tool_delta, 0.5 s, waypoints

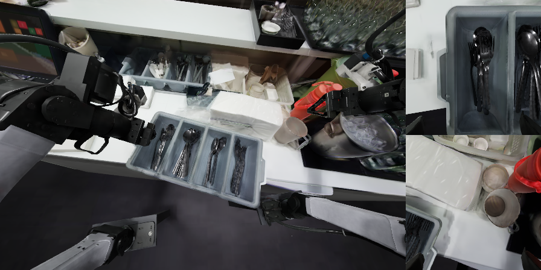R 389 269 242, -5 89 45, 99 -1 12, 92. L -179 356 194, 11 92 37, 96 0 -27, 90. Camera 569, 6 88 46, 100 -7 0

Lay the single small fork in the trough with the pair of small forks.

done
